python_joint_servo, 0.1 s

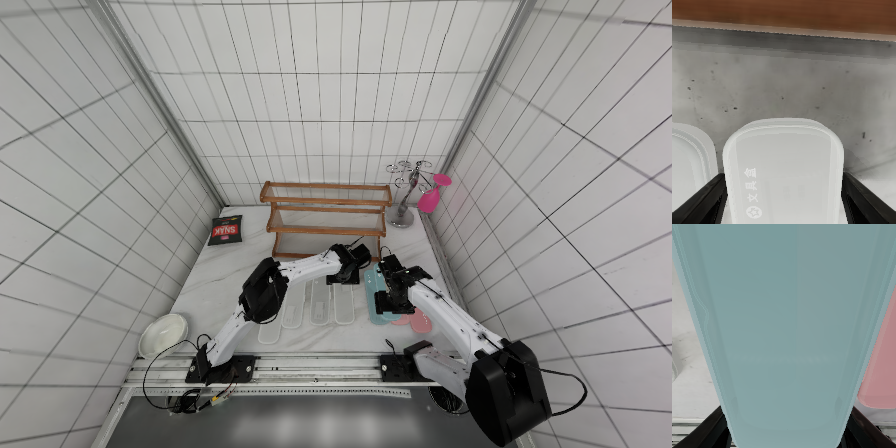R joints 19 69 42 -63 0 18, 163 -249 74, 1 0 -100, 0 -100 0, 72. L joints -56 138 114 -60 -10 -56, 298 -87 19, 20 0 -98, 1 -100 0, 81. Camera -55 -59 791, 65 0 -76, 0 -100 0
right.servo_j([0.336, 1.200, 0.741, -1.103, -0.008, 0.322])
right.gripper.move(0.072)
left.servo_j([-0.982, 2.414, 1.988, -1.040, -0.167, -0.977])
left.gripper.move(0.081)

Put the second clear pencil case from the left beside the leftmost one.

right.gripper.move(0.031)
left.servo_j([-0.978, 2.381, 2.063, -1.147, -0.157, -0.956])
left.gripper.move(0.088)
